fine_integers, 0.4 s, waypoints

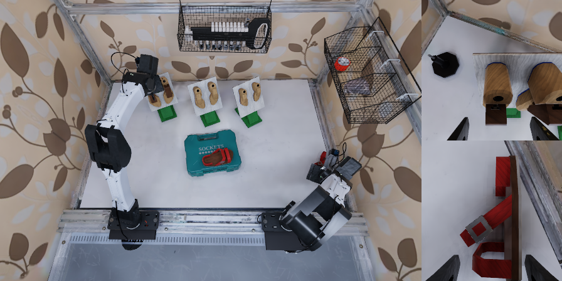R 193 -462 47, 48 -17 -86, -35 -94 -1, 70. L 523 266 214, 58 25 -77, 40 -92 1, 62. Camera -122 -27 947, 47 3 -88, 1 -100 -2
19317,-46215,4689,29036,-5351,7968,6962,52280,26646,21357,-27799,-5828,-9945,6237

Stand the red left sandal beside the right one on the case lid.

19697,-46846,3355,28683,-5697,7719,6928,52307,26618,21329,-27807,-5825,-9942,6288
